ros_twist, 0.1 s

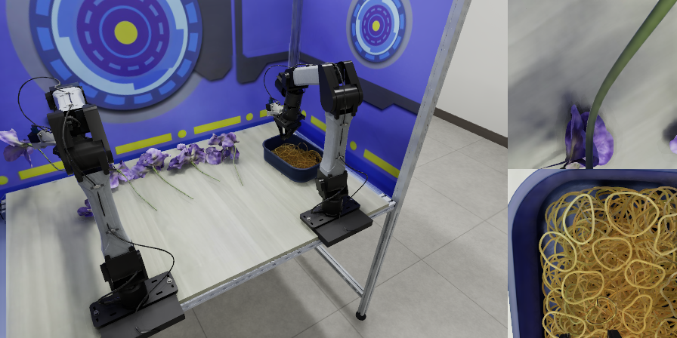R 320 -351 123, 15 3 -99, 17 -98 -1, 21. L 404 358 182, 18 31 -93, 85 -52 0, 1. Camera -581 316 765, 70 -41 -58, -51 -86 0

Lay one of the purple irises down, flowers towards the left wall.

right_twist: {linear: {x: 0.000, y: 0.000, z: 0.000}, angular: {x: 0.00, y: 0.00, z: 0.00}}
right_gripper: {position: 0.020}
left_twist: {linear: {x: 0.067, y: -0.001, z: -0.098}, angular: {x: 0.04, y: 0.02, z: 0.68}}
left_gripper: {position: 0.000}
